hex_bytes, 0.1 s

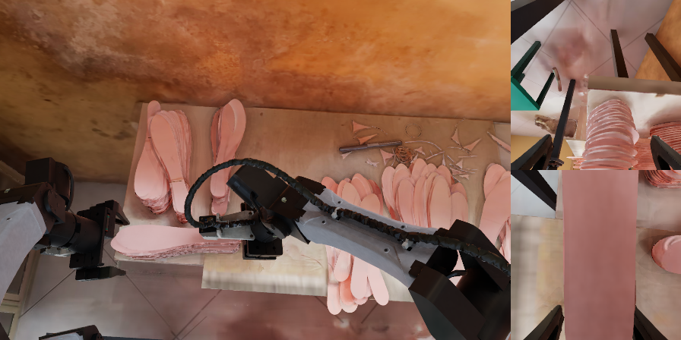R -15 791 184, -35 94 -3, -5 1 100, 61. L -251 773 164, 38 92 0, -4 2 100, 92. Camera 815, 0 92 38, 100 0 0

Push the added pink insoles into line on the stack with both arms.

8398038127FB8067FB54F7D07F781280580A802002
